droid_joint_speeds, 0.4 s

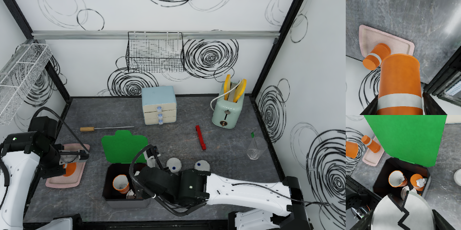R joints 79 75 70 -43 22 53, 132 33 233, 49 52 -70, 40 -84 -35, 74. L joints 7 67 73 -85 -10 81, 194 354 211, 18 18 -97, -94 -25 -22, 54. Camera -132 -48 895, 63 -2 -77, -2 -100 1

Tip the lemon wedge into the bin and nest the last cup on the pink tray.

[-0.02, 0.55, 0.37, -0.10, 0.06, -0.34, 0.34, 0.13, 0.60, 0.43, 0.01, -0.18, 0.20, 0.67]
